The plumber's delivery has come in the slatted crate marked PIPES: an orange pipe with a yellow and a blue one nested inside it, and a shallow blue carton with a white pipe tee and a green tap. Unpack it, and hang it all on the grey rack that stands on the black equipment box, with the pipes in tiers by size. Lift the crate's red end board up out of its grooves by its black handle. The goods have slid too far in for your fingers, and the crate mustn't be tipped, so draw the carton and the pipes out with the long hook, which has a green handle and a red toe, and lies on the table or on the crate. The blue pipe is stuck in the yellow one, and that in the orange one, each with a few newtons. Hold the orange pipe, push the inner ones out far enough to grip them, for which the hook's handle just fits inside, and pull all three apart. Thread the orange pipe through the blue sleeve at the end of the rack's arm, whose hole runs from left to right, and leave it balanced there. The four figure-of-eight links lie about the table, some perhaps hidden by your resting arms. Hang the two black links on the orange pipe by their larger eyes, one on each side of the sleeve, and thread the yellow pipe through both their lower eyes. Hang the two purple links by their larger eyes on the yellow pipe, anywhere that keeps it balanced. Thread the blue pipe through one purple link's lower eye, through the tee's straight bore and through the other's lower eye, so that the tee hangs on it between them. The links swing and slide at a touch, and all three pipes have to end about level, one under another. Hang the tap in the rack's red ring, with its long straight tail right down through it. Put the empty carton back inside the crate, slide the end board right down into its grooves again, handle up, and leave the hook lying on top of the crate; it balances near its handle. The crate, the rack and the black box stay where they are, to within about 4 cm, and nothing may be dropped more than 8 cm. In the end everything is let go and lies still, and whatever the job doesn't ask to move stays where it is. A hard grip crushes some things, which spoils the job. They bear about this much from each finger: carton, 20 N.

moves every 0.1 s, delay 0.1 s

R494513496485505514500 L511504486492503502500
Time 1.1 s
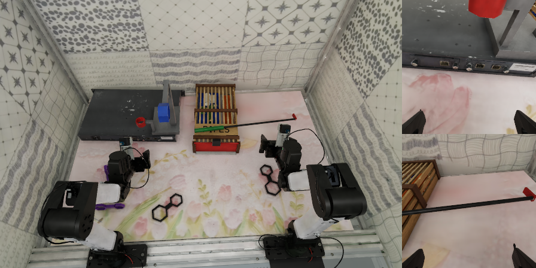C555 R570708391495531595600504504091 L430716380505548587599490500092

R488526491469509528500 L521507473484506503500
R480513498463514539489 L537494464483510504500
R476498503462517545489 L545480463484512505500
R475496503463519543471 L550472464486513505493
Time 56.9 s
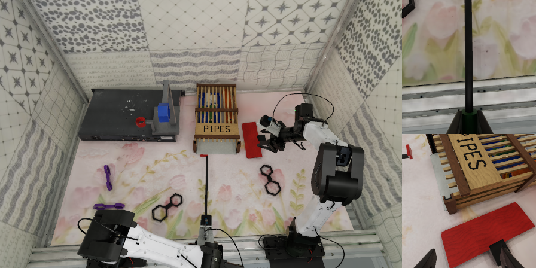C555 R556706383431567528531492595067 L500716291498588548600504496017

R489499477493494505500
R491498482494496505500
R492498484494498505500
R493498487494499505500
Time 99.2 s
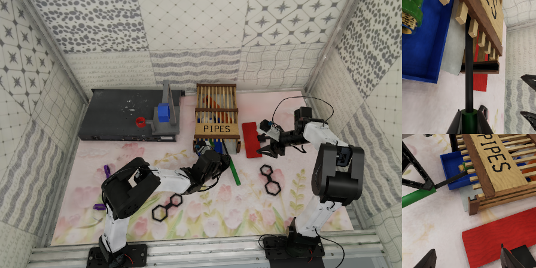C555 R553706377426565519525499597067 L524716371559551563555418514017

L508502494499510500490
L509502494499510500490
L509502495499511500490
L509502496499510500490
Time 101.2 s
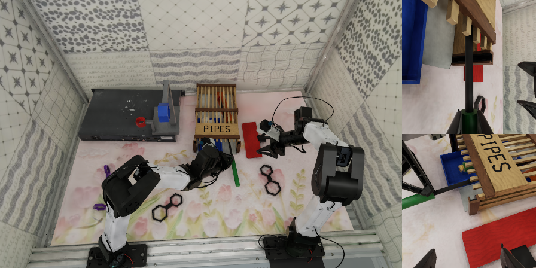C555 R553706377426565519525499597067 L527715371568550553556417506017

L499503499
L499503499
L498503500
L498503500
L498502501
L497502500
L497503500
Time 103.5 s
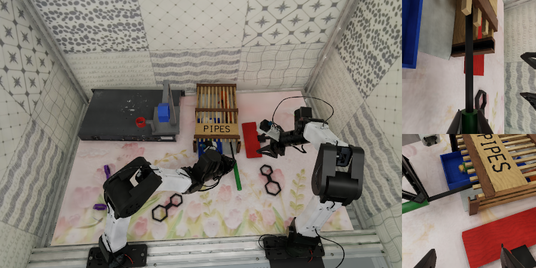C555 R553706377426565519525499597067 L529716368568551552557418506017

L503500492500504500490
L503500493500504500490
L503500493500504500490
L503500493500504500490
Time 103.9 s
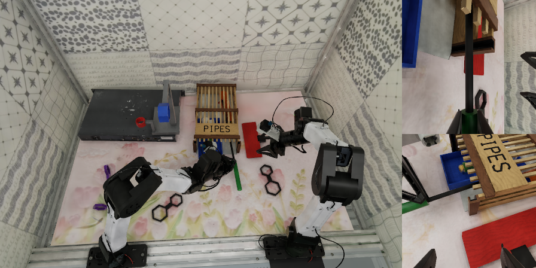C555 R553706377426565519525499597067 L529717367568551552557418506017

L502499494500503500490
L502499495
L501498497
L501497499
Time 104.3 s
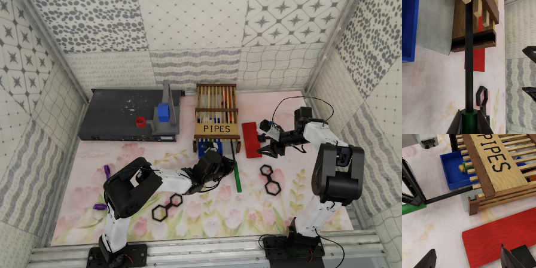C555 R553706377426565519525499597067 L530717366569551550557418505017

L500497500
L500497501
L500497501
L500497501
L500497501
L500497501
L500497501
L500497501
L500497501
L500497501
L500497501
L500498501
L500498501
L500498501
L500498501
hold
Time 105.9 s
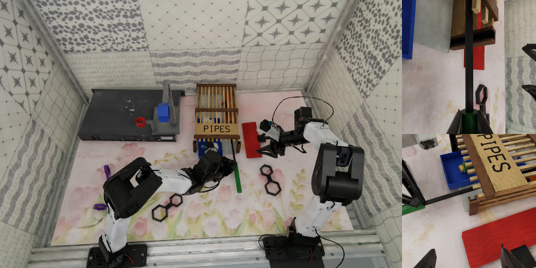C555 R553706377426565519525499597067 L530717365570551550557418504017

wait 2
L497500503500500501490
L494501506500501502490
L491501510500501503490
L489501513500502504490
L488501518500502505490
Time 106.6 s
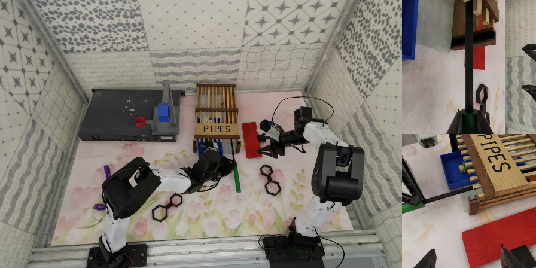C555 R553706377426565519525499597067 L528717366570553548558419505017

L490500523501502505490
L493498527502502505490
L496498529503502504490
L496501531503501505490
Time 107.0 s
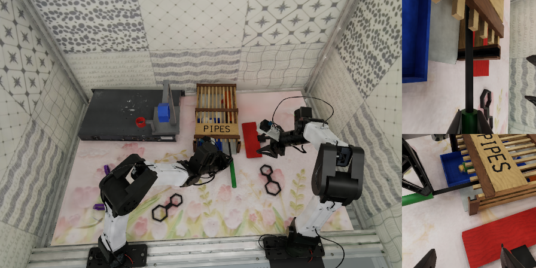C555 R553706377426565519525499597067 L526715372570555546560420504017

L495507532502500506490
L496509533503499506490
L496508533504499505490
L497508529504499504490
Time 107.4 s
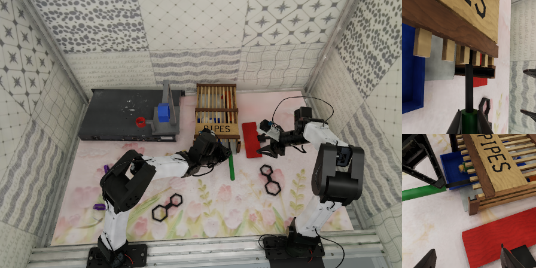C555 R553706377426565519525499597067 L525715378569558544563422505017

L497508527504499504490
L501507523504500504490
L504507520504500504490
L507507517505501504490
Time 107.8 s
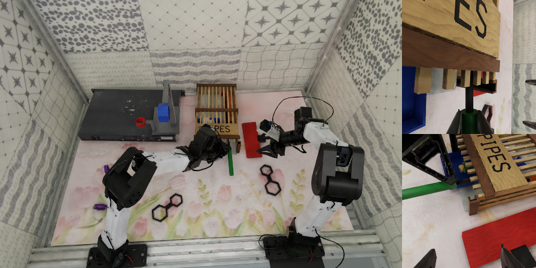C555 R553706377426565519525499597067 L525715382567560543565424504017

L508506514505501503490
L508506512505501502490
L508506512504501502490
L509505512504502502490
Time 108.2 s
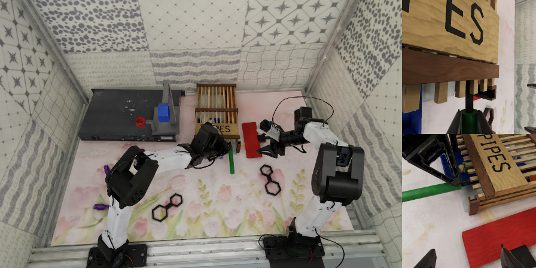C555 R553706377426565519525499597067 L526715384567561543566425503017

L508505511504502501490
L507505509504502501490
L506505508504502500490
L506505508504502500490
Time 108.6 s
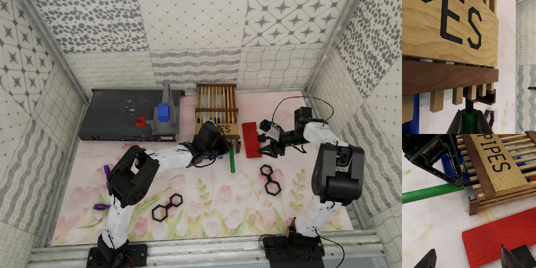C555 R553706377426565519525499597067 L527715385566562543567426503017

L506505508504502500490
L506505508504502500490
L505505506503501500490
L501507504
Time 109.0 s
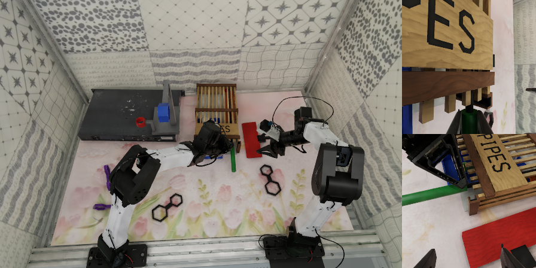C555 R553706377426565519525499597067 L529715386567560542567426499017

L498505503
L498502504
L498500504
L498500503
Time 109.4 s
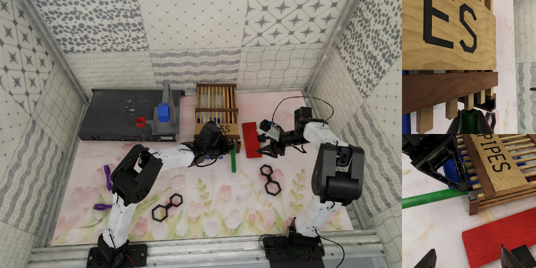C555 R553706377426565519525499597067 L529716386568560542567426498017

L498501502
L498501502
L498501502
hold
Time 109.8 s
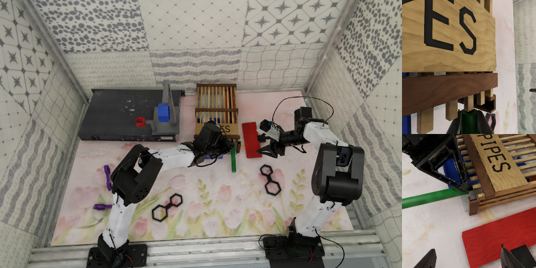C555 R553706377426565519525499597067 L529716386567560543567426499017

hold
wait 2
L499501498500501499490
L499502497501502499490
L498503492
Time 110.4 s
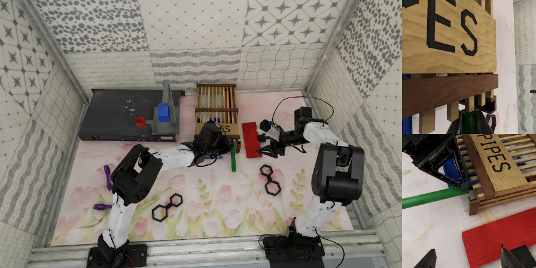C555 R553706377426565519525499597067 L529716387567560544567426499017

L496505486
L494505480
L494501476
L495495468
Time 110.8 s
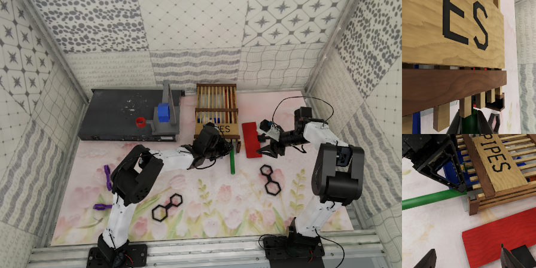C555 R553706377426565519525499597067 L528719385567559545567426498017

L494493460
L494493455
L494493455498501499490
L493493456
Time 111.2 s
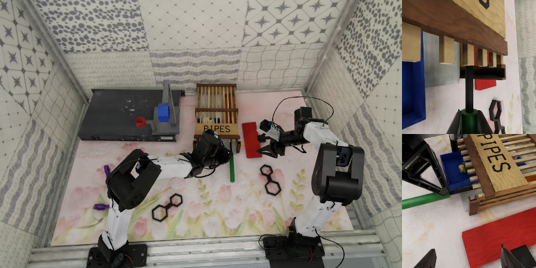C555 R553706377426565519525499597067 L527719374567560545568426497017

L492494457
L492494458
L492494459
L493494470
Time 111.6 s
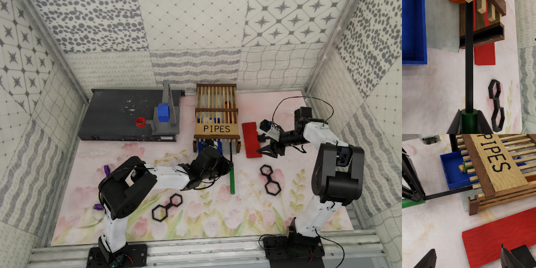C555 R553706377426565519525499597067 L526719364567560544567426497017

L493495473
L493495476
L493496475499500500490
L494495476
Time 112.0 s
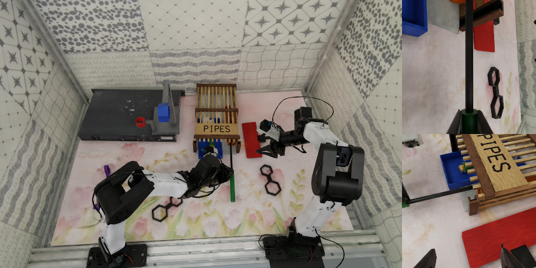C555 R553706377426565519525499597067 L526719357567559544567426497017

L494495482
L493496483
L493496484499501500490
L493496483
